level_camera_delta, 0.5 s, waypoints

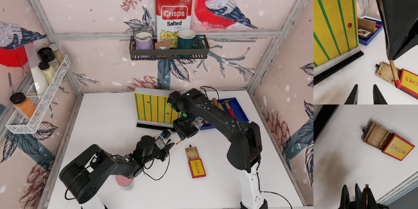R 115 738 426, -3 99 -12, 58 -8 -81, 3. L 61 780 426, 73 35 59, 63 -1 -78, 24. Camera 888, -1 76 65, 100 1 0

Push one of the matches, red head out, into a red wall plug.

R488503519508500504497 L506499492499505498499
